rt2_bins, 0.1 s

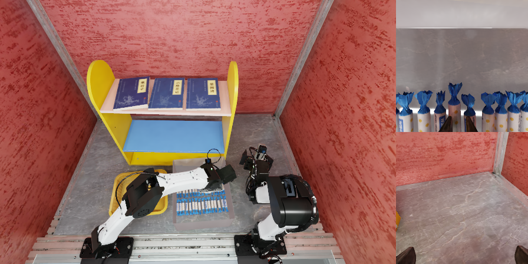R 372 -344 115, 95 -21 -23, -23 -97 -5, 93. L 253 -115 27, 36 0 -93, 7 -100 2, 13. Camera -118 -62 887, 63 0 -77, -1 -100 -1

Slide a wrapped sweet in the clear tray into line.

0 128 128 128 128 128 128 0 129 126 138 127 127 127 219
